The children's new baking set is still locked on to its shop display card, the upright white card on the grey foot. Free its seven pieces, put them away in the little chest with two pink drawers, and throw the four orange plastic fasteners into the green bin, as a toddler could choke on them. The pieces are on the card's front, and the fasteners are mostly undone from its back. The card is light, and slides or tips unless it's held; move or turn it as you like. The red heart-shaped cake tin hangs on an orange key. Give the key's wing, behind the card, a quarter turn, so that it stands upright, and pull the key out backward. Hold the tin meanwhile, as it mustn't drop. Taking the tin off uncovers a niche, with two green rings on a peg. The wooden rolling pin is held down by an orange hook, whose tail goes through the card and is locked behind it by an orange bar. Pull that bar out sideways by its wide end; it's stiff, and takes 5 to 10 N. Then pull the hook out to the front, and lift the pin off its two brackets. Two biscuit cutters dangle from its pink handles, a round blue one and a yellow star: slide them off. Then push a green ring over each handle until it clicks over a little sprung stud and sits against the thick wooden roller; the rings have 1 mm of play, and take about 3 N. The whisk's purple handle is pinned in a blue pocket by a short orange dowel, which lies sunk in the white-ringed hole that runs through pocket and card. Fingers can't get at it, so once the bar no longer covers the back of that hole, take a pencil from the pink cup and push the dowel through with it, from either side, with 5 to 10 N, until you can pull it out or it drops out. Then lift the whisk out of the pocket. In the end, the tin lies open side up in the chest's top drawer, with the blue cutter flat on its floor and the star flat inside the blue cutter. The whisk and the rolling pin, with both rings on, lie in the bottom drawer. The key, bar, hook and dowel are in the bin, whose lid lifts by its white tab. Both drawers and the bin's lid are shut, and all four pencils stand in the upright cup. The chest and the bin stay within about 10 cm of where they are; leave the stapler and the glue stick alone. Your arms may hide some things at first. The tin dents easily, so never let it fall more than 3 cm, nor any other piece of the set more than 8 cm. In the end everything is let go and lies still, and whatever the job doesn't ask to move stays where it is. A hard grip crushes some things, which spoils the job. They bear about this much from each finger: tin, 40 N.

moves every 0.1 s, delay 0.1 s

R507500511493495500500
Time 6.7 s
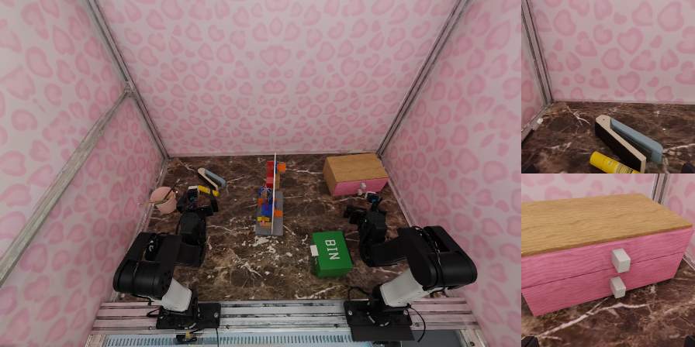C550 R597689369525524594597497475092 L437672374485500599599505515092

R514501521486491500500
R513498520488491500500
R505500517484487500500
R499511512478483501500
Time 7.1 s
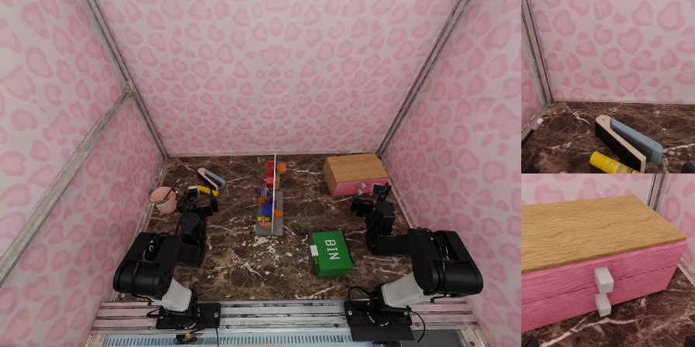C550 R603687375522530593597496478092 L437672374485500599599505515092

R500508513475481502460
R503502511476481503460
R496504503480483503464
R497504501479482505485
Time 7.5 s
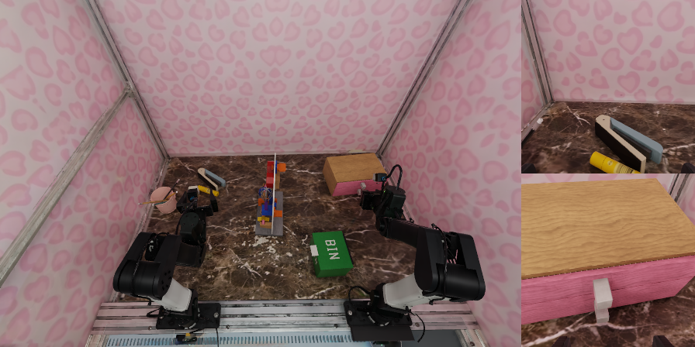C550 R607686382510547587599495491049 L437672374485500599599505515092

R500502502477481507492
R501500503483485506500
R495505498488489504500
R487515489490492504500
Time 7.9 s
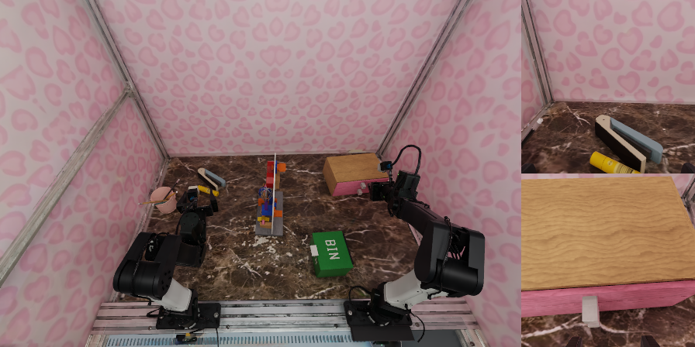C550 R611682385499560580600498503038 L437672374485500599599505515092

R488513491493494503500
R492507495496495502500
R494504498498496501500
R495502499499497501500
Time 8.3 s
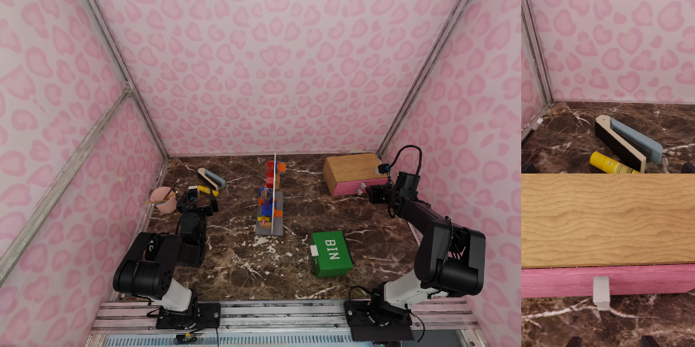C550 R608685383494565576600501508038 L437672374485500599599505515092

R498500501
R499499501
R500498502
R500498502
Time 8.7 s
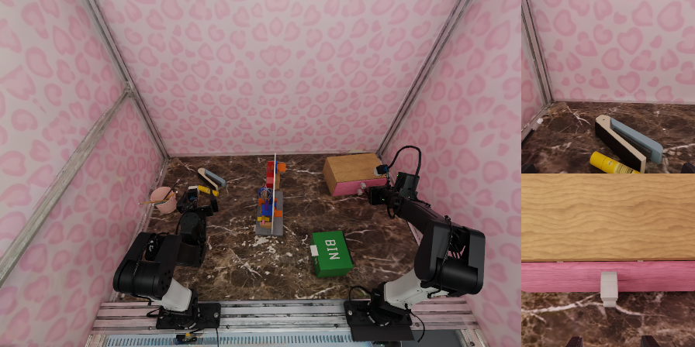C550 R607686382491566575599502510038 L437672374485500599599505515092

R501498502
R501498502
R501498502
R501498502
R501498501
R501498501
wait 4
R499504508
R498510515
R497515521
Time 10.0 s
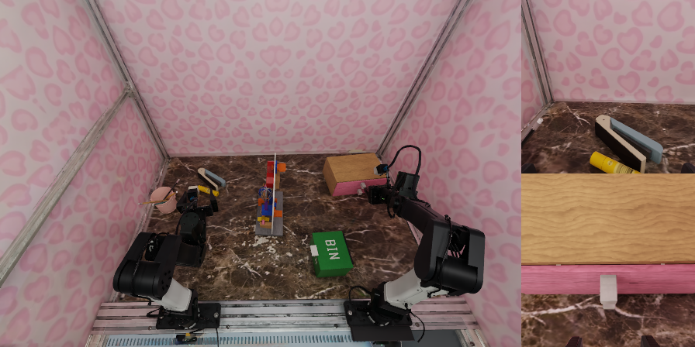C550 R607686383491565575599501510038 L437672374485500599599505515092

R496516523
R498514523
R500513524502502499500
R502508517502503499500
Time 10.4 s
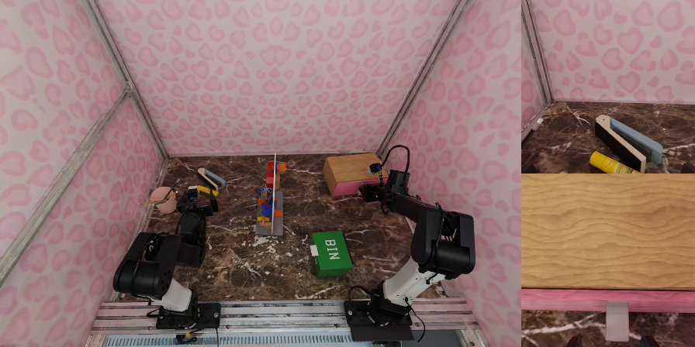C550 R605693390490566574599502512038 L437672374485500599599505515092

R502503509501503500500
R502498504501503500469
R502497503501502500469
R502498502501502500485
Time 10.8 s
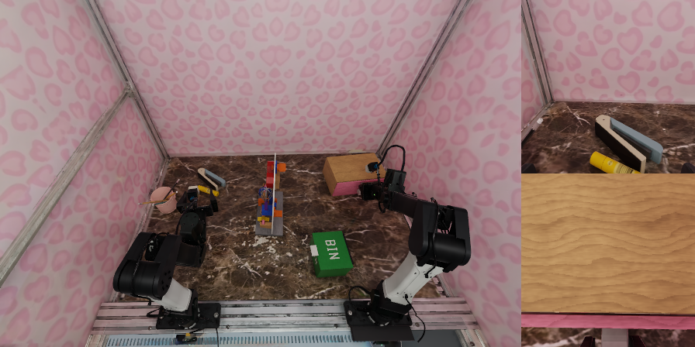C550 R606695393490566574599501512018 L437672374485500599599505515092

R501499501501502500494
R501499501501502500494
R501499501501501500494
R501499501
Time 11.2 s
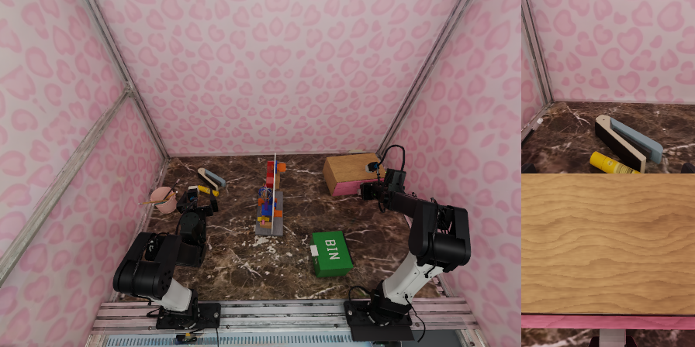C550 R606694393491566574599501511014 L437672374485500599599505515092

R501499501
R503499486
R504499471
R504499467
R503499459
R504498456
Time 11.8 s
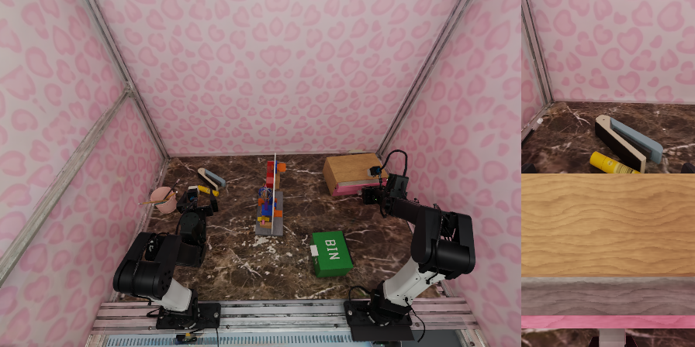C550 R606694387492565575600501510014 L437672374485500599599505515092

R503498459
R503498458
R503498461
R503498460
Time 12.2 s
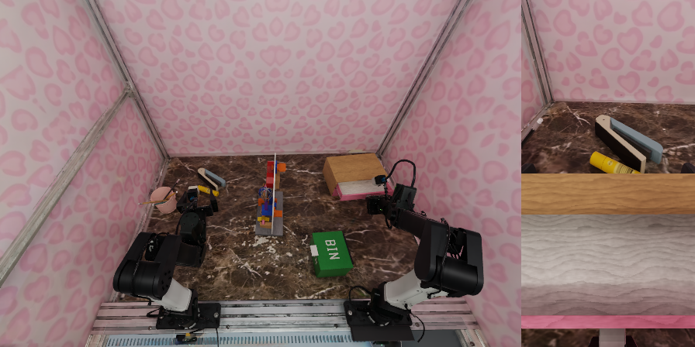C550 R607695375492565575600501510014 L437672374485500599599505515092

R502497471
R502497476
R502497479
R501498477
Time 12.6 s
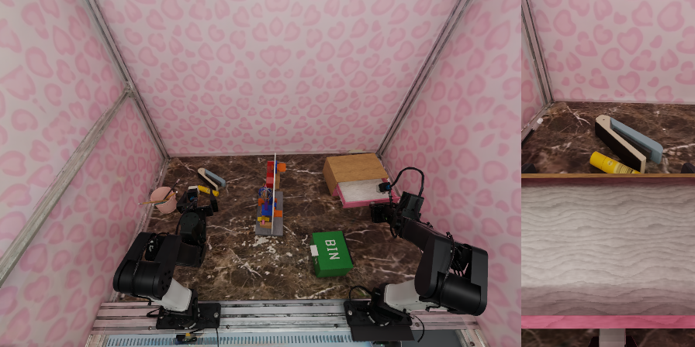C550 R608694368492565575599501510014 L437672374485500599599505515092

R501498479
R500498482
R500497484
R500498484
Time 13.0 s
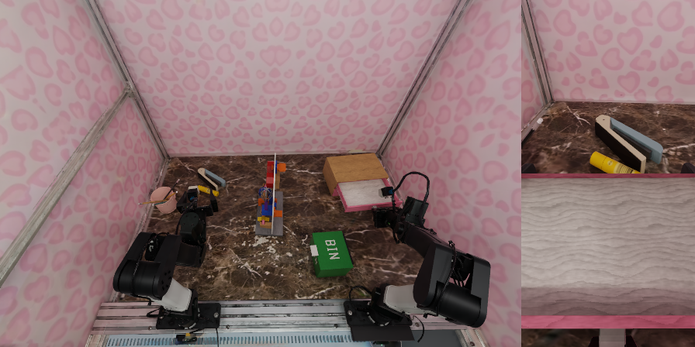C550 R609694363492565575599501510014 L437672374485500599599505515092

R500498484
R500498485
R500498488
R499498491
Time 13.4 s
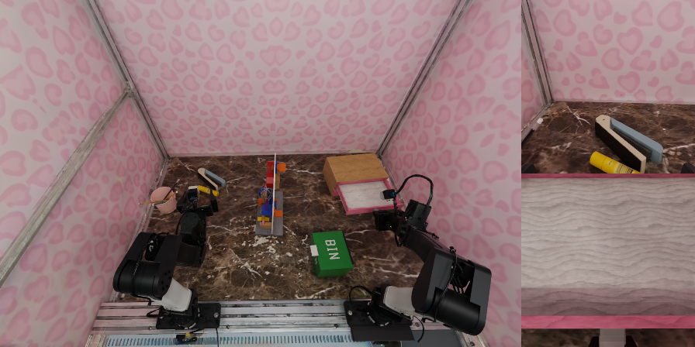C550 R609694360492566575599501510014 L437672374485500599599505515092

R499498493
R499498493
R499498493
R499498493
R499498495
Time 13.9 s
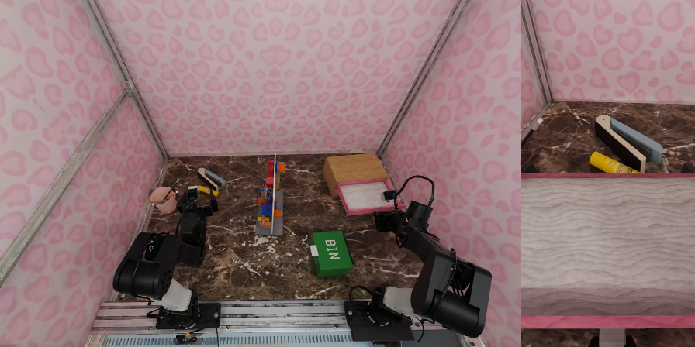C550 R609694359492566575599501510014 L437672374485500599599505515092

R498498498
R498498500
R498498500
R498499500
R498499500501500501524
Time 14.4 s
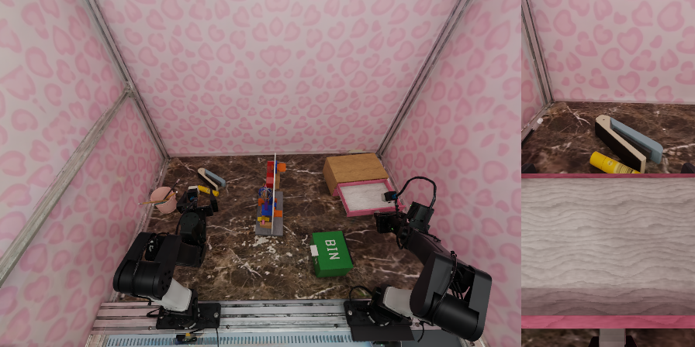C550 R609694358492566575599501510014 L437672374485500599599505515092

R498499500501500501524
R499500500500500500516
R500506499
R500508498497501500500
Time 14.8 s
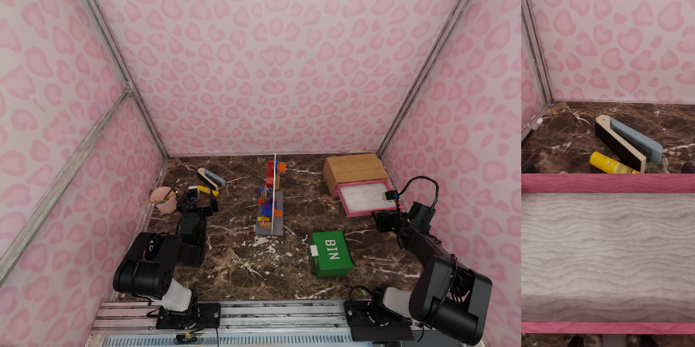C550 R609692358491563577599501511037 L437672374485500599599505515092

R500508498497501500500
R502489486497501500500
R504468474
R494462473494501501500
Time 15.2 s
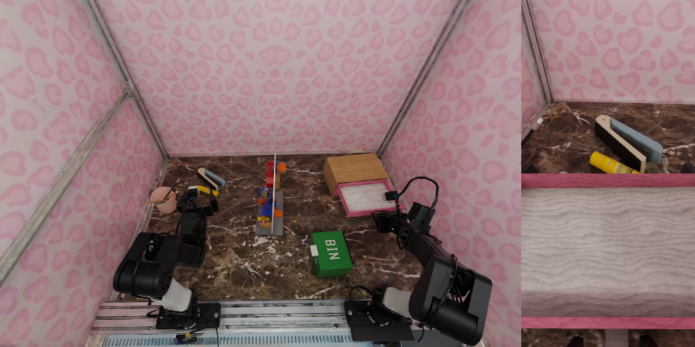C550 R609691356491565576600502510037 L437672374485500599599505515092

R482462479492499503500
R464485486485497504500
R455504488480498505500
R454509490479500503500
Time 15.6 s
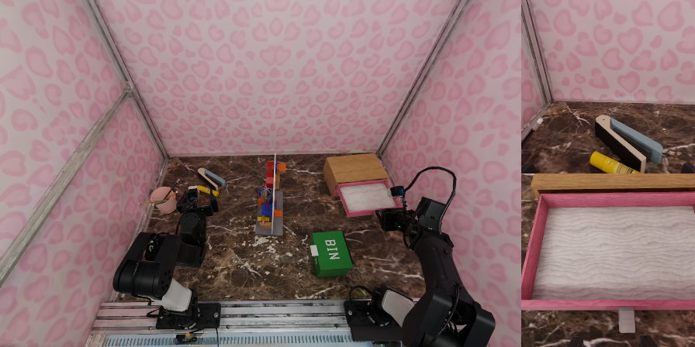C550 R604680353489567573599503512037 L437672374485500599599505515092

R460502492482502499529
R465495494485503495529
R466491494487504493515
R482494494490505494500
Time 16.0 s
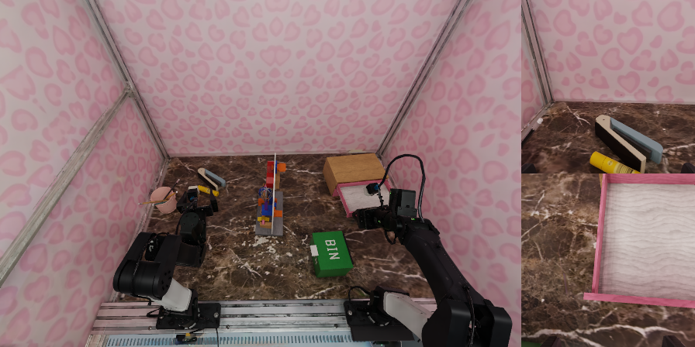C550 R586680352484578561598506518065 L437672374485500599599505515092

R483492493492505492500
R480491491493503491500
R468486491494500490500
R481488494497501492500
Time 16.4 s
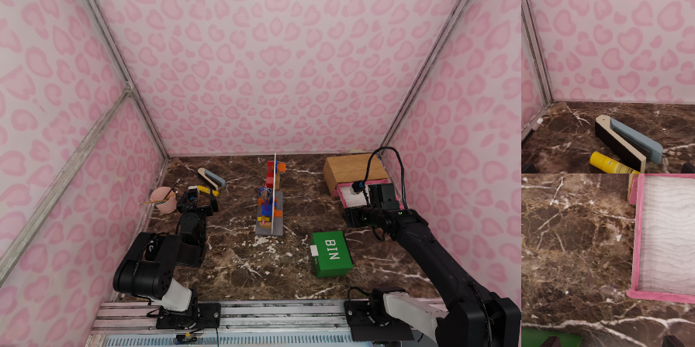C550 R576678350487583554598502520065 L437672374485500599599505515092

R484488492497503491500
R482489488497502489500
R470484486498499488500
R482487490499500491500
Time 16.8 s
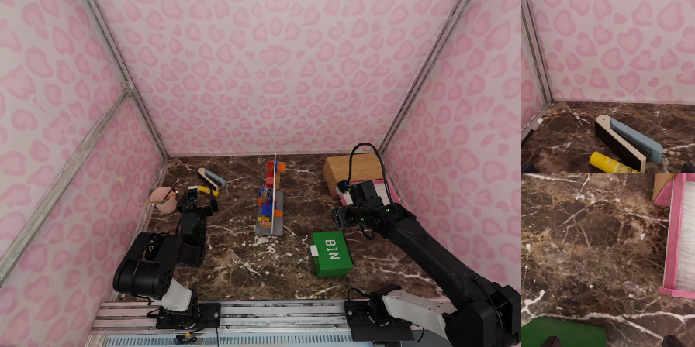C550 R565675348490585551597496525065 L437672374485500599599505515092

R486489487500502490500
R485490484500502488500
R474488479501499486500
R485489487501501489500
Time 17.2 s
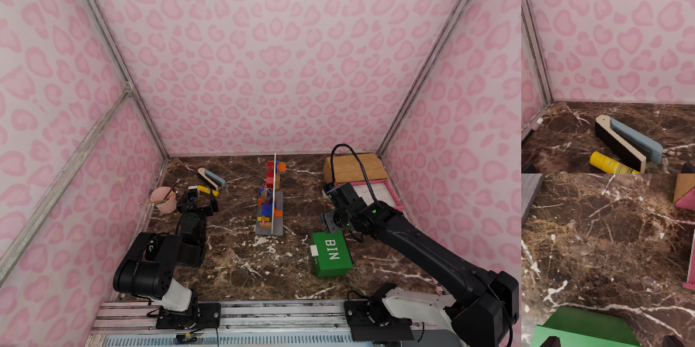C550 R555673343494586550595489531065 L437672374485500599599505515092

R490492484502503488500
R490495480503503486500
R481495473504500484500
R483499470505501481500
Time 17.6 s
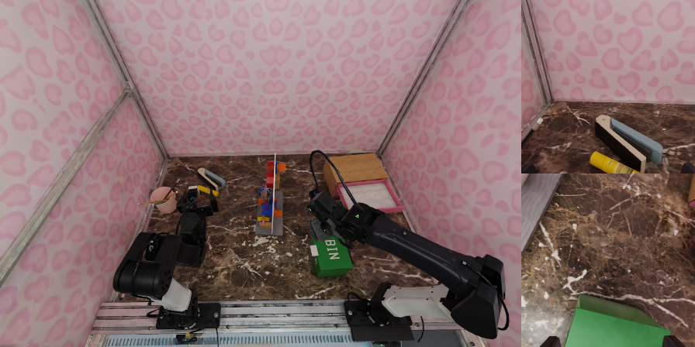C550 R546672336500587550592480535065 L437672374485500599599505515092

R491502469507503479500
R497503472509504480500
R505505476511505480500
R510503481512506481500
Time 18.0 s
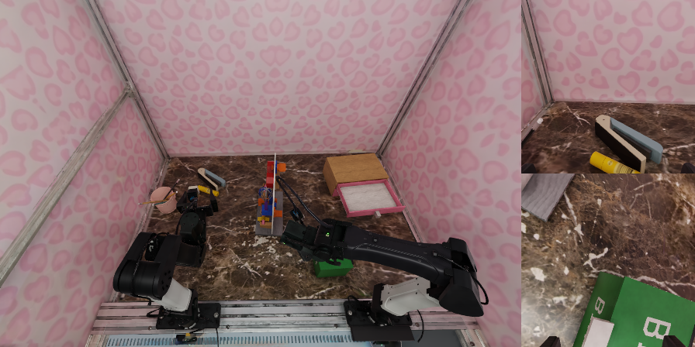C550 R537677325512585552585465538065 L437672374485500599599505515092

R512502485512506483500
R513498491511505486500
R514496494511504487500
R515495496511503488500
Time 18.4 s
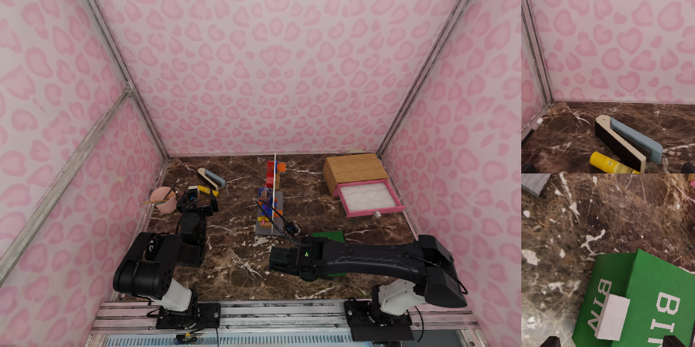C550 R537681318524579556582452533065 L437672374485500599599505515092

R515496497510502487500
R515496498509501487500
R516497498508500487500
R517497498508500487500
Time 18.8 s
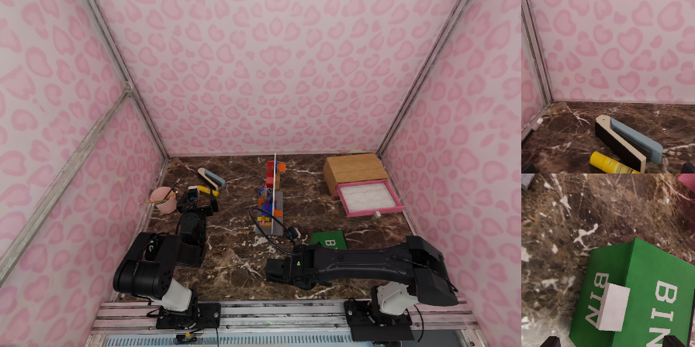C550 R538682316530575559580447528065 L437672374485500599599505515092

R516497498508499486500
R515495499508499487500
R513493501507499489500
R513490503506498490500
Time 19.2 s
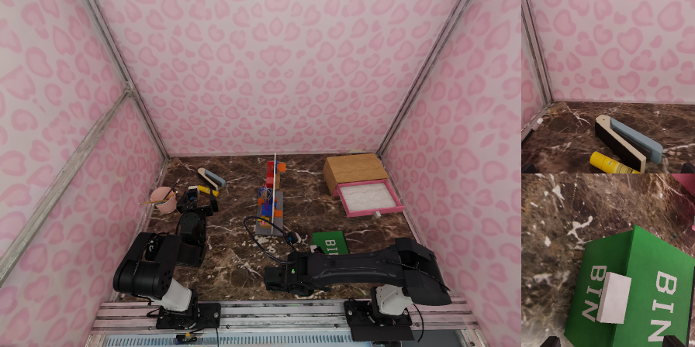C550 R539684314534572561578442525065 L437672374485500599599505515092

R512490504505498491500
R511490504505497491500
R511490504505497491500
R510491503504498491500
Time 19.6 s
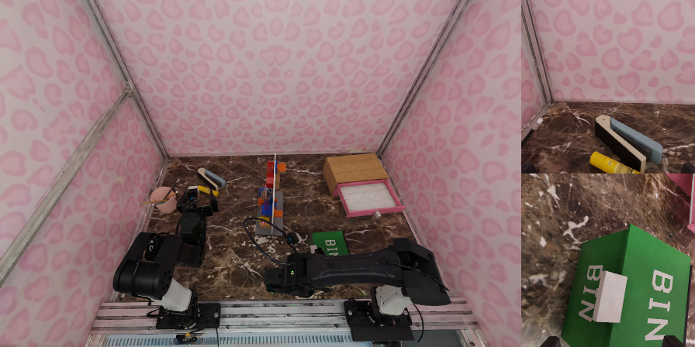C550 R540684314535570562577440523065 L437672374485500599599505515092

R508493502502498493500
R505496501501499495500
R502498501
hold
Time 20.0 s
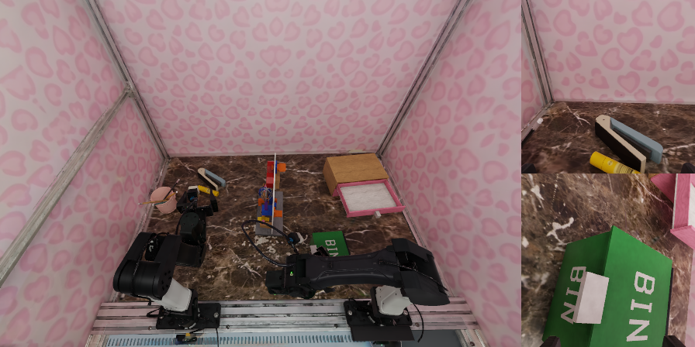C550 R542682315539566565572435523065 L437672374485500599599505515092

hold
hold
hold
R503509507
R507517515
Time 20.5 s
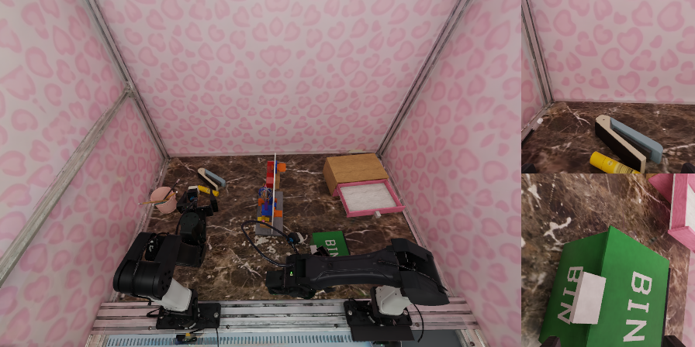C550 R542682315539565565571434523065 L437672374485500599599505515092

R510525522499499501500
R509526526500498503500
R501501518502497511500
R494475511505498518500
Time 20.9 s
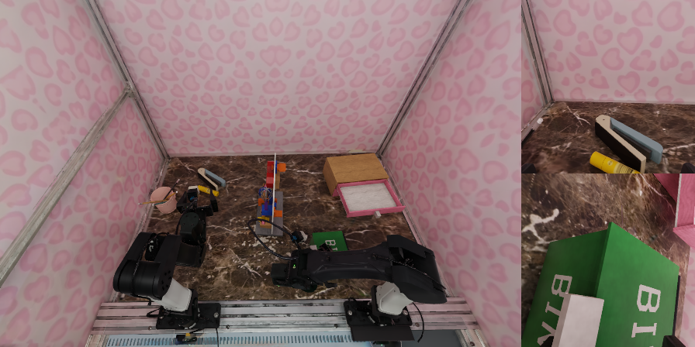C550 R548689320543564563568431524065 L437672374485500599599505515092

R496455506506500523500
R502449504507501524500
R512450503505502523500
R520453503504503522500
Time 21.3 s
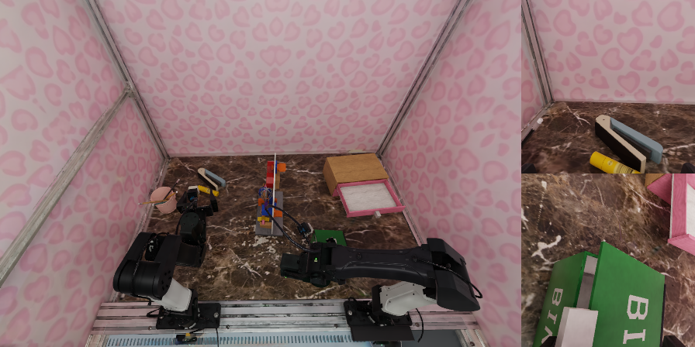C550 R548678321528569567582446521065 L437672374485500599599505515092

R529460504502504521500
R534466503501504521500
R538477502499503520500
R539486500498502519500
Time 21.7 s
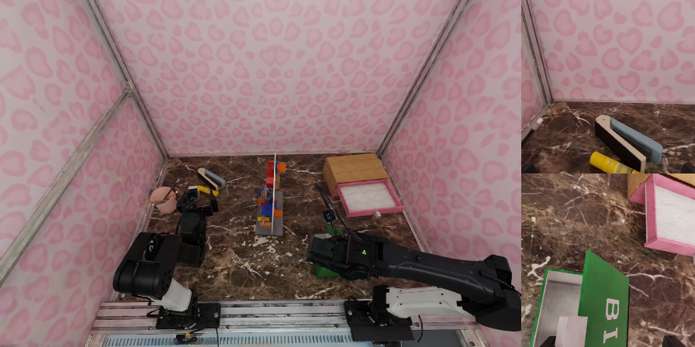C550 R558665323516571569593466513065 L437672374485500599599505515092

R525496499497500513500
R521501499496498514500
R521503502496498517500
R516504503497497515500
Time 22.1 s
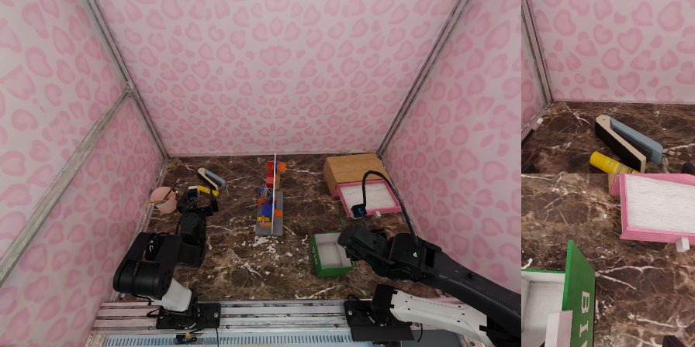C550 R573663322512574566597478506065 L437672374485500599599505515092

R512496500499494518500
R505493501500491518500
R502494504500492516500
R487476491504487511500
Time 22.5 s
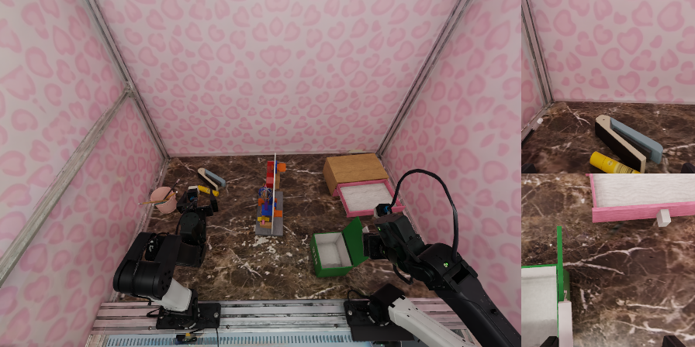C550 R585664320510579561600492495065 L437672374485500599599505515092

R474458480506483506500
R477458483507487505500
R493471491506499505500
R506493500502508503500
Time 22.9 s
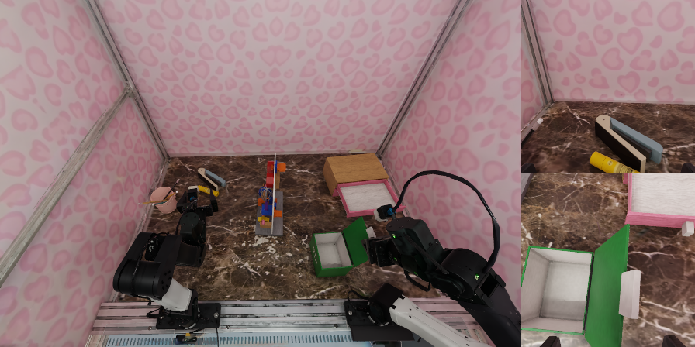C550 R579655315494578563599496514065 L437672374485500599599505515092

R502497502502505503500
R498494505504503504500
R496493505505502505500
R495493505505501505500
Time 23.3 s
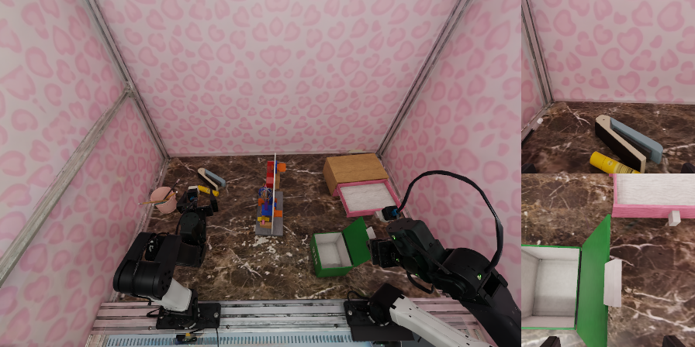C550 R581655314499579561600495508065 L437672374485500599599505515092

R495494505504500504500
R495494504504499504500
R496496503503499503500
R498497501
